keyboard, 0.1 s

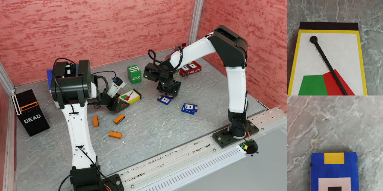R 130 666 765, 22 85 47, 91 0 -41, 51. L -111 674 716, 68 53 51, 60 -1 -80, 84. Camera 701, -1 67 74, 100 1 0

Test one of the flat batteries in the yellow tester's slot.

R> f3 x1 L> x1
